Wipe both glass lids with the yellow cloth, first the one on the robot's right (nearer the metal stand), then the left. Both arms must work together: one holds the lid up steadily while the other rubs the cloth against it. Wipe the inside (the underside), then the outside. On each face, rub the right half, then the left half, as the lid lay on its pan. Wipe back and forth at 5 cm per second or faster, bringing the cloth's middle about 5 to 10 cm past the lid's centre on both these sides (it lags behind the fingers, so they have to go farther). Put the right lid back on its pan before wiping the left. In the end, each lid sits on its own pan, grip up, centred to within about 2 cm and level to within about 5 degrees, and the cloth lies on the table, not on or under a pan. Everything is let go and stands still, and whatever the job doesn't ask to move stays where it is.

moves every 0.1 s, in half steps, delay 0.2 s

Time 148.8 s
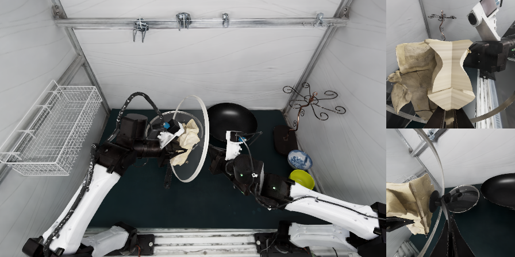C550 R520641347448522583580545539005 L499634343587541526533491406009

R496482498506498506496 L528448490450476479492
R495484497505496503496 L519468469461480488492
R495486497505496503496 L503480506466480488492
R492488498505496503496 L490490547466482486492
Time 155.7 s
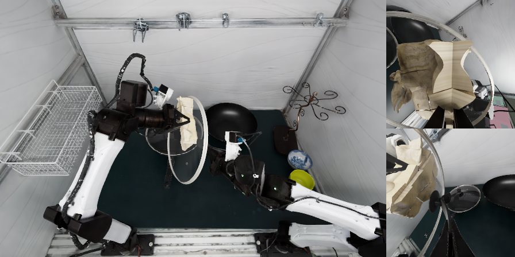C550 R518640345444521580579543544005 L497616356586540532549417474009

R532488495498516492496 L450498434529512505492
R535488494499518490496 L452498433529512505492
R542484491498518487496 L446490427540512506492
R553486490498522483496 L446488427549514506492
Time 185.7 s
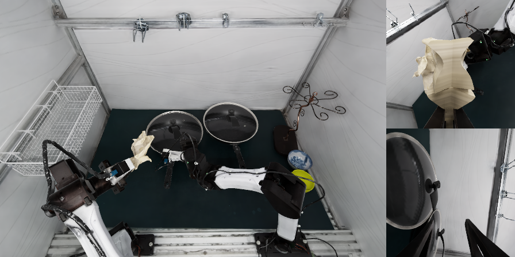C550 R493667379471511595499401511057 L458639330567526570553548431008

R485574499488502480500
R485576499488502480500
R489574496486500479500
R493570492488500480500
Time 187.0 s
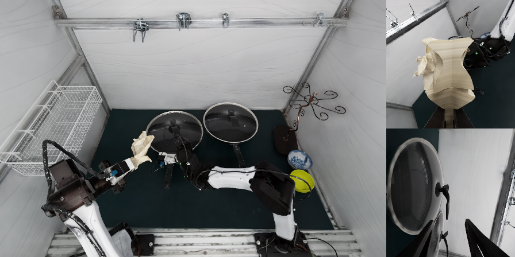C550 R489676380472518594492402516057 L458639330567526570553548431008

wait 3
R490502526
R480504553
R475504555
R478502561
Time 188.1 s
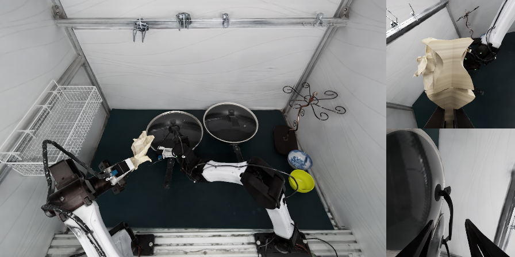C550 R486678390475518595493402517057 L458639330567526570553548431008

R485500528500494496500
R484498530
R486500529
R490500526
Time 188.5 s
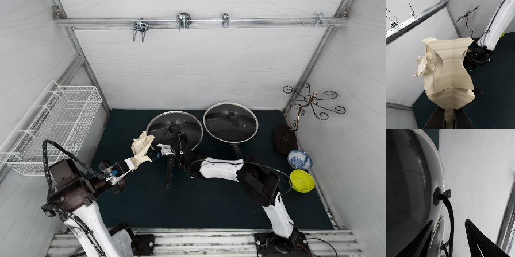C550 R483679394474518595493402517057 L458639330567526570553548431008

R488500526
R488498526
R489498524
R492498519
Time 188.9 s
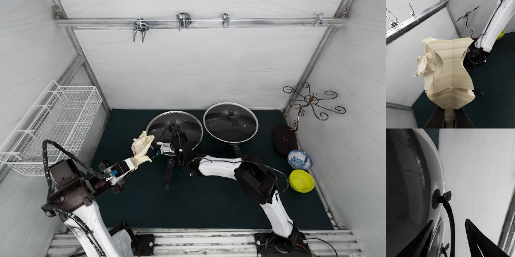C550 R482680397474519595492402517057 L458639330567526570553548431008

R493498512
R494496511
R494494511
R495496509
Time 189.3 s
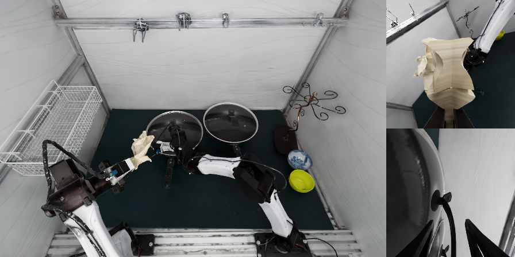C550 R482680398473519595492402518057 L458639330567526570553548431008

R499498506
hold
hold
hold
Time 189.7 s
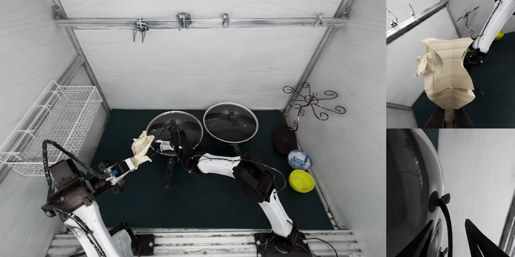C550 R482679400472519594491402517057 L458639330567526570553548431008

hold
hold
R500500500502502501460
R500500500500502500460
R500498500502502501463
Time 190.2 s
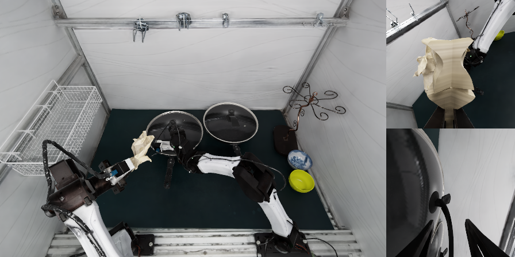C550 R481680400472519594491402517038 L458639330567526570553548431008

R501496498501502503483
R501498498500500500495
hold
hold
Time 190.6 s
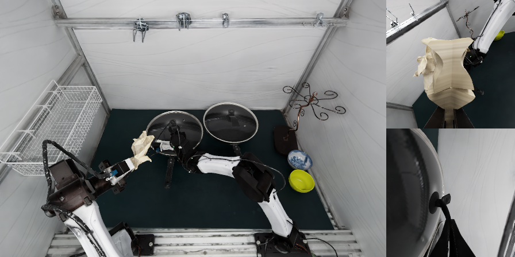C550 R481680400472519594493402517005 L458639330567526570553548431008

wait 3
R497470501504500502496
R494442503508500507496
R494412503508500507496
R495384504508500507496
R496360503507500508496
R500366500510500510496
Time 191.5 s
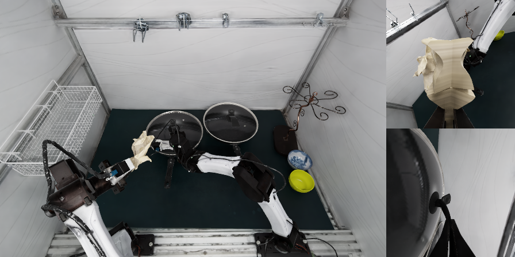C550 R481679400473520594491402518005 L458639330567526570553548431008

R508346493511500517496
R509354491514500521496
R509358491514500524496
R517332486514502528496
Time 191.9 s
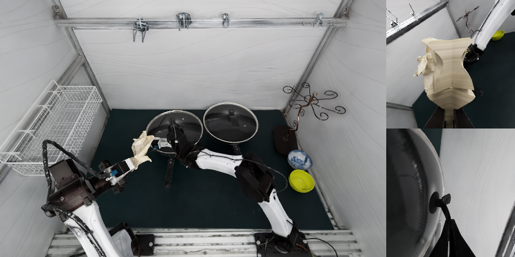C550 R480676401474525593486404522005 L458639330567526570553548431008

R513330489518502530496
R509326491521500532496
R505320496526500537496
R504320497527502538496
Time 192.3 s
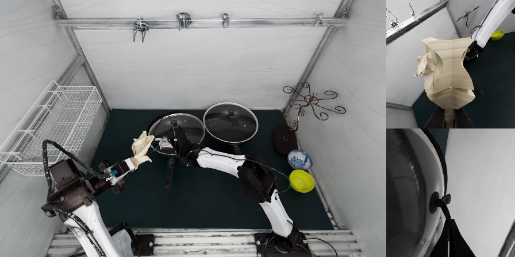C550 R482678400476531592482406527005 L458639330567526570553548431008

R504320497527502538496
R504320497527502538496
R504324497529502539496
R503330499528502540496
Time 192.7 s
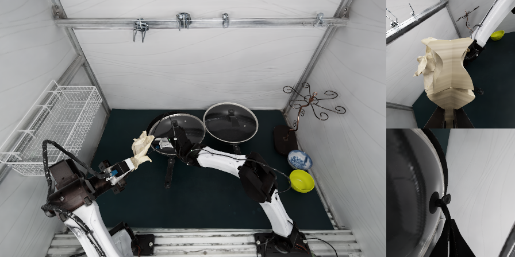C550 R482677400476533591480406529005 L458639330567526570553548431008

R501340503530502541496
R505336498525504541496
R522358480515504547496
R539388466504506550496
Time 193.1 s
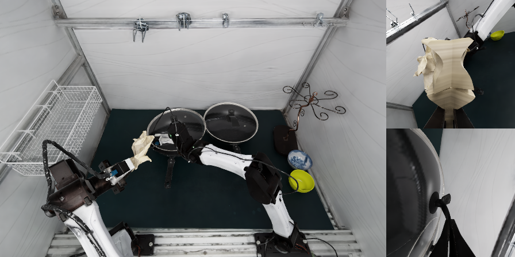C550 R483662399473526593486404523005 L458639330567526570553548431008

R545426459496506545496
R550464454488504543496
R548498453482502541496
R538524459479502534496
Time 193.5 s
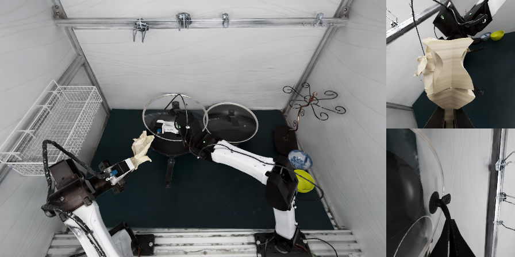C550 R490641394471516594507402519005 L458639330567526570553548431008

R536530458478500536496
R535524453478500540496
R531518455481498540496
R533510452482498545496
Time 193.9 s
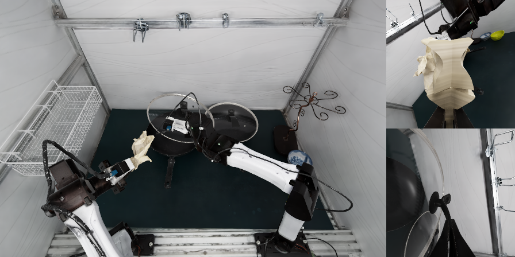C550 R500636386472518594522406525005 L458639330567526570553548431008

R536506451482498549496
R531514455484498546496
R531522455481498547496
R529528455480498546496
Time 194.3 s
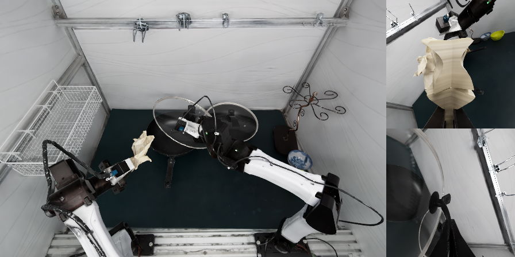C550 R512631376469519593540414531005 L458639330567526570553548431008

R522536460479498543496
R524536456478498545496
R525534454479498548496
R518536462481498544496
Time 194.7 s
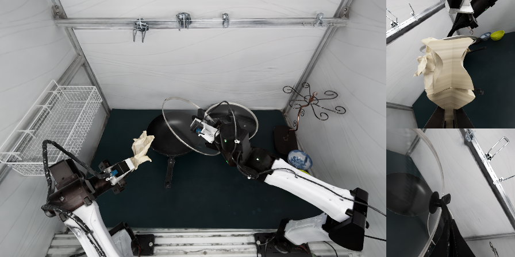C550 R522629367468519593555424535005 L458639330567526570553548431008

R517534461478498549496
R515532460475498555496
R505536462470498559496
R492538464467496560496
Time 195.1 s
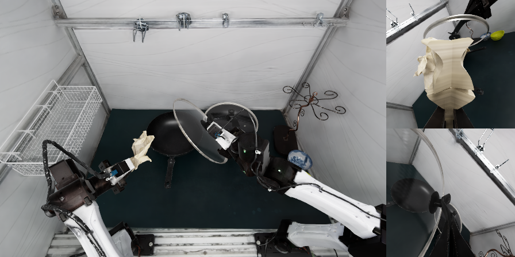C550 R531628360465519592567436538005 L458639330567526570553548431008

R470540477466496561496
R452546488466496561496
R437552495465496560496
R430554498463496560496
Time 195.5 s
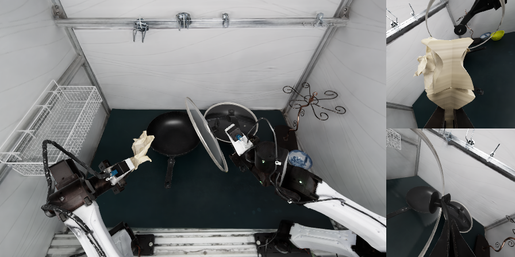C550 R537626352461518590580459543005 L458639330567526570553548431008

R428548499464496562496
R425544500465496565496
R423544504465496565496
R421542503465496568496
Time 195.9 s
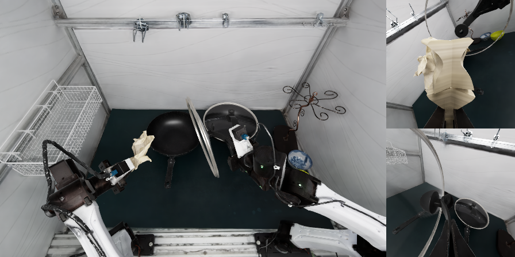C550 R533630348456521587587487547005 L458639330567526570553548431008

R418534503467498569496
R416530504468498571496
R416526504469498570496 L528500504498508499493
R422524505474498565496 L548500508497516501493
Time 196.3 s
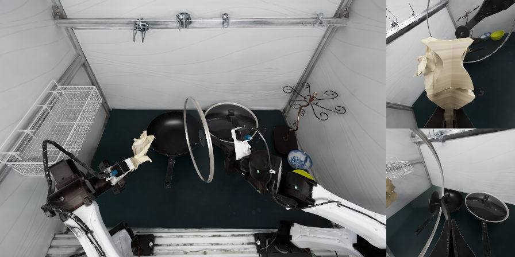C550 R529634346452523585588514546005 L458639330567526570553548431008

R428522506476498557496 L557500513497518501493
R438520509481498547496 L524490522
R445520513487498536496 L509492534496496498493
R448520515492498527496 L510492533498496499493
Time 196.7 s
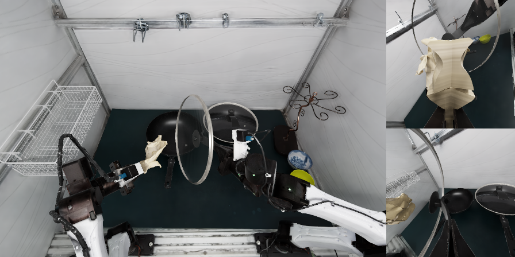C550 R526635345449521583584533543005 L467640328576527559543548423008

R449524513493498521496 L519494524500502500493
R449524513494496519496 L515496522500502500493
R451526514495496518496 L511494522
R455520512496496516496 L512496520502500501493
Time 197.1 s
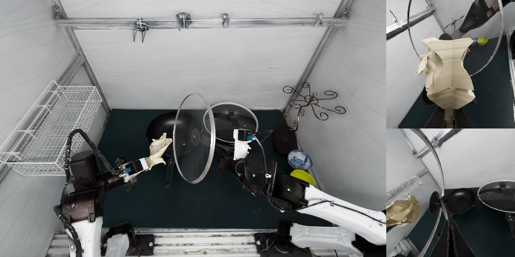C550 R525635345448520583581541542005 L471640331578527556541546421008

R466506509500496513496 L512498520
R479482505503498515496 L512498520502500501493
R489460503507500520496 L509498521
R496452503509500521496 L504496518
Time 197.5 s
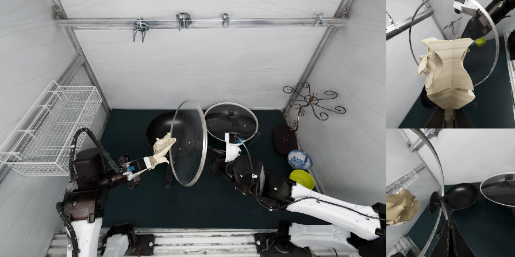C550 R520644346447526581582541540005 L473640331580528554539545420008

R496452503510502519496 L499496518
R498458504509502516496 L499496515
R498462504508502514496 L500496513
R498462504508502514496 L500496513
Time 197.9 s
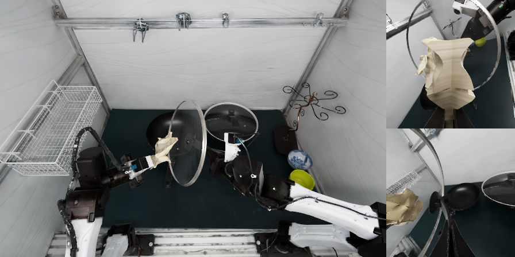C550 R519643346446524581581543541005 L474640332580528554539545420008

R498464504508502514496 L499498511
R498464504508502514496 L498498508
R498464504508500514496
R498464504507500513496
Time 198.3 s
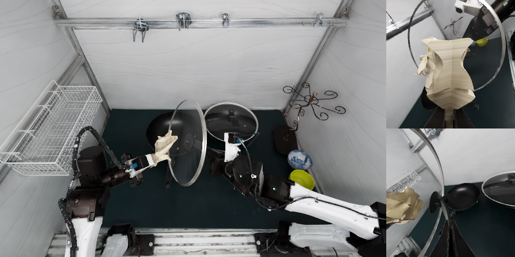C550 R519643346446524581580543540005 L474640333579528555540546420008

R497466501507500513496
R497466501507500513496
R497466501507500513496
R497466501507500513496
R497466501507500513496
R497468501507500513496
R496468503507500513496
R496468503507500513496
R495470502505500512496
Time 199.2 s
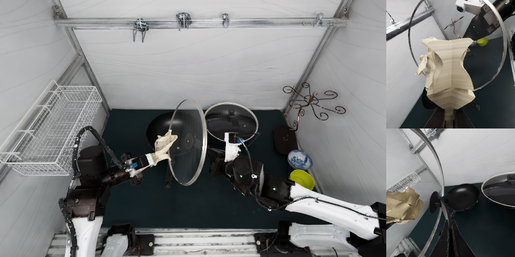C550 R520642346447523581581543541005 L474639334579527555540546421008

R495470502505500512496
R495472502505500512496
R495476502505500512496
R495482502503500511496
R495482502503500511496
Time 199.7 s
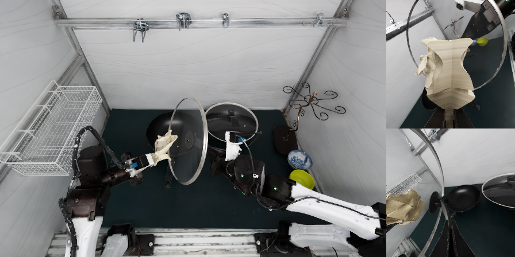C550 R520641346447522582580544541005 L474639334579527555540546421008

R495482502503500511496
R495482502503500511496
R495482502503500511496
R495482502503500511496
R495482502503500511496
R495482502503500511496
R495482502504500509496
R496482503504500509496
R496482503504500509496 L527514492495512504493
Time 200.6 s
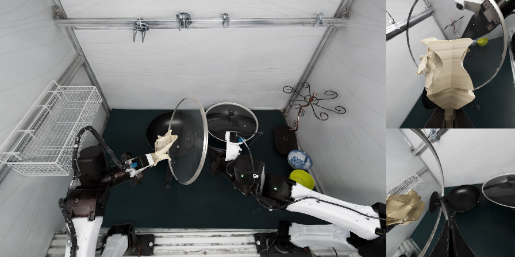C550 R520641346447522582580544540005 L474640334579527555540546421008

R496482503504500509496 L552530485492520507493
R496482503504498509496 L560538485488522509493
R496482503504500509496 L556546485487516511493
R495482502504500509496 L554548489487512511493
